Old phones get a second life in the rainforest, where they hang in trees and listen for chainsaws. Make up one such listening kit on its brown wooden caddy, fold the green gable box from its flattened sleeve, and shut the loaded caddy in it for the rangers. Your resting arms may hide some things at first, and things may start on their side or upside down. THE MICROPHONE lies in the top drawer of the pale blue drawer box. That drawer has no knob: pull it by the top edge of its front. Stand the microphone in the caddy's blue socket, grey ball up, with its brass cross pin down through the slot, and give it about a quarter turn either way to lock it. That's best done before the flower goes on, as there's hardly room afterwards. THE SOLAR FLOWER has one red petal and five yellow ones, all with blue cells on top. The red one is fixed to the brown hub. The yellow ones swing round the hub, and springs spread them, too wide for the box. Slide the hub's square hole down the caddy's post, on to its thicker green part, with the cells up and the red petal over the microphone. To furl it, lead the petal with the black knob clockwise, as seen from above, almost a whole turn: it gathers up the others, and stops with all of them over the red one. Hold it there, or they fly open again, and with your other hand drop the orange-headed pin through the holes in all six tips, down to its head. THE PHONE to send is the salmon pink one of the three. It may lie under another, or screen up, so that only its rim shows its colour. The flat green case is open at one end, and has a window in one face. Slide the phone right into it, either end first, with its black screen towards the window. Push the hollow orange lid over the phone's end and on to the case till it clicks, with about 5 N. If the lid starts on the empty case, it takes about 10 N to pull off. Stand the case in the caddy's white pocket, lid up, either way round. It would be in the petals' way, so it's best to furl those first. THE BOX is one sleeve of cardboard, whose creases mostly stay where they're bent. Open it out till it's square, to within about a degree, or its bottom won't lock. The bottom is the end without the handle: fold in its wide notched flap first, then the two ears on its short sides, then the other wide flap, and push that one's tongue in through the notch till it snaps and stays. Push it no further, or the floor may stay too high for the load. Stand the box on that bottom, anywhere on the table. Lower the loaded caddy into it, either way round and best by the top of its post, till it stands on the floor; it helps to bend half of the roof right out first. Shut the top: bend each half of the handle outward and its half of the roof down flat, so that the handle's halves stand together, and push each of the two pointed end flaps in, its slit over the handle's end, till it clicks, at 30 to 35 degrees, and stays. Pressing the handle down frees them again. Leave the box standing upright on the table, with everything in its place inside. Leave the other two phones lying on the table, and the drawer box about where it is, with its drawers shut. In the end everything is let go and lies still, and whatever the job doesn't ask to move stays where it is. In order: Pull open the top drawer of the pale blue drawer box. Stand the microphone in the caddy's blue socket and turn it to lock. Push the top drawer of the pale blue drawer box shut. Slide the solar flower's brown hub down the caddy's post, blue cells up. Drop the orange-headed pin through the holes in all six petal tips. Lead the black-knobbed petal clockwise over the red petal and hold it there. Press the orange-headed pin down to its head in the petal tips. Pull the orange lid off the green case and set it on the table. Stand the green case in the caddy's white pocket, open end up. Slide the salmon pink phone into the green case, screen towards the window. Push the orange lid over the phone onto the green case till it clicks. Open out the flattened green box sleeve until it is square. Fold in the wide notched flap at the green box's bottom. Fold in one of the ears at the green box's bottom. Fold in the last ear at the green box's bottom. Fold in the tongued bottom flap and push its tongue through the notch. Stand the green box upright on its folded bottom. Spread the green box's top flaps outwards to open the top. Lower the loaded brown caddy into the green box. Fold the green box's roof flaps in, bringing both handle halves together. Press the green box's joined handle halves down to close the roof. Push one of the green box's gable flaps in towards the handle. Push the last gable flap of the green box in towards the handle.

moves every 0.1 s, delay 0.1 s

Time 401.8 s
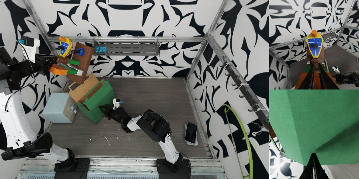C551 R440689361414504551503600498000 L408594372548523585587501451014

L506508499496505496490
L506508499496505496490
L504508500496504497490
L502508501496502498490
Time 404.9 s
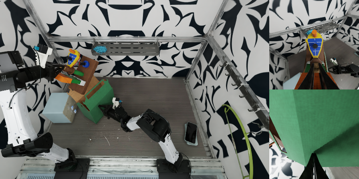C551 R439687362414502551502600499000 L410608372548540578586498449014

R500506500 L510509503496502502490
R500504500 L514511502494502502490
R500502500 L514512502493501503490
L512511502493500503490
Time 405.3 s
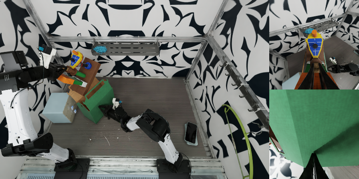C551 R439688362414504551503600498000 L414610372548544576585498447014

L511509502494499504490
L511508501494499504490
L511508500494499503490
L511508499494499502490
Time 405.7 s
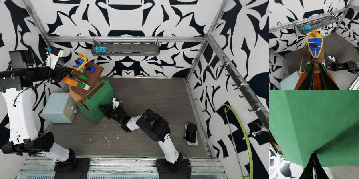C551 R439689362414504551503600498000 L419613372547550573584499446014

L510508499494498502490
L510506499494498502490
L510505499495498501490
L510504499496498501490
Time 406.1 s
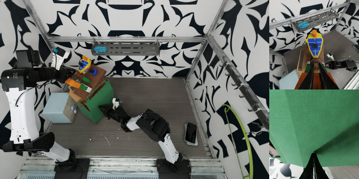C551 R439689362414504551503600498000 L423614371546555570584499446014

L509504499496498500490
L509504498497498500490
L509504497497497500490
L510504497497497500490
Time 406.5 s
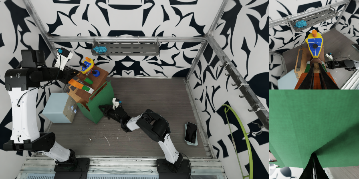C551 R439689362414504551503600498000 L426616370545557569584499445014

L511503496497497500490
L506499496498497500490
L502497496
L498497497
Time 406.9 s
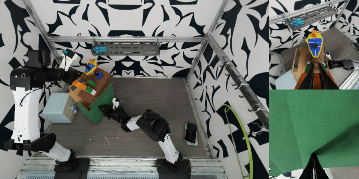C551 R439689362414504551503600498000 L430617370545560567584499445014

L497496497
L494497500
L492498502
L491499504
L492499504
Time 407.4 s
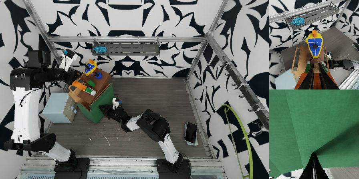C551 R439689362414504551503600498000 L429618370543560567585498447014

L493499505500500500490
L494500506
L494501508
L494503509
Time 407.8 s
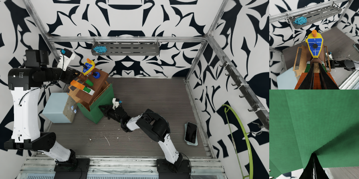C551 R439689362414504551503600498000 L427617370542560568586498448014

L496503508
L498502506
L500500504
L501499503
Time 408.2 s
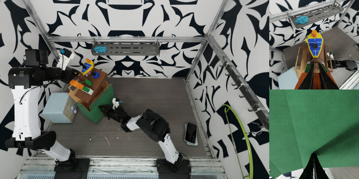C551 R439689362414504551503600498000 L425618372541561568586499449014

L501499503
L501499503
L501500503
L500501502
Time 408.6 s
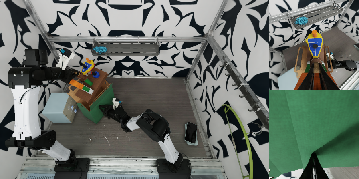C551 R439689362414504551503600498000 L425618372543560567585498448014

hold
hold
hold
hold
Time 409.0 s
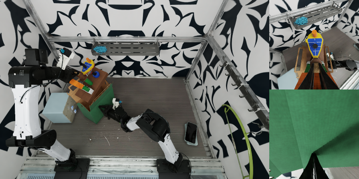C551 R439689362414504551503600498000 L425618373543560567585498447014

R506500496 L501506500499500501490
R512500493 L502511500
R518500489 L503516500
R521494488 L503517498
R516482492503500504500 L503510496
R510475497504500506500 L504503496505500501490
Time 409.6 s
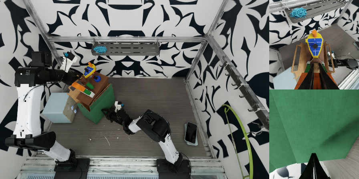C551 R444695359415510551508600494000 L426626373543565562585494447014

R505476500504500506500 L503501497506500502490
R505481501503500504500 L502503499506499502490
R505483501503500503500 L501508499505499502490
R505484500502500503500 L501510499504498502490
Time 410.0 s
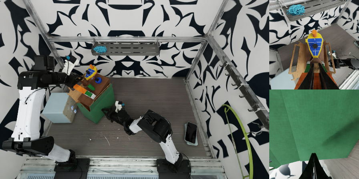C551 R444692358414507551506600496000 L427630373544564563584495446014

R504486499502500503500 L500509499504498502490
R502491499 L500507500504498502490
R501497500 L499501499504498502490
L499497499504498502490
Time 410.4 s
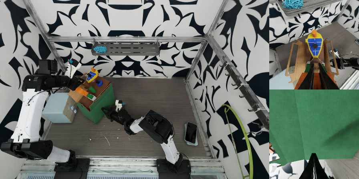C551 R445688358414503551503600498000 L427636373544565562584495446014

R500502500 L497494494504498502490
R501502500 L495495490504498502490
L492497485503498502490
L492499482502499503490
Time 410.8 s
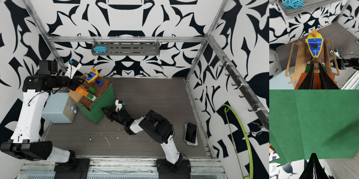C551 R445688358414503551503600498000 L427636373544565563584496446014

L492498486502499502490
L495499490
L500503493498499502490
L503506496496500503490
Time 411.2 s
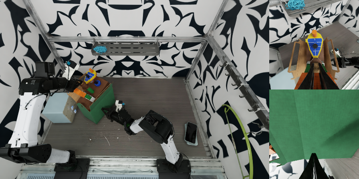C551 R445689358414504551503600498000 L425635371542564564584498446014

L504508498495500503490
L503510500494499504490
L502510503494499505490
L501509503495498506490
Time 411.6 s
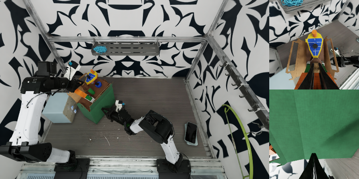C551 R445689358414504551503600498000 L426637371543566561584497445014

L501508503495498506490
L501509502495498506490
L501509502494498506490
L500510502493498506490
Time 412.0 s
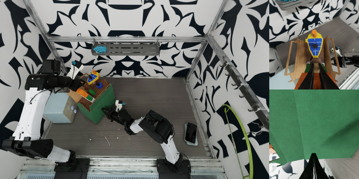C551 R445689358414504551503600498000 L427639373541570559584497445014

L500510502493497506490
L499511501493497506490
L500512500493497506490
L499512499492497506490
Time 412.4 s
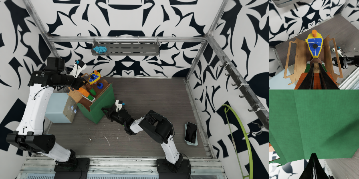C551 R445689358414504551503600498000 L429641376539573556583498445014

L499512499492497506490
L499512499492497506490
L498510497493497505490
L498510497493497505490
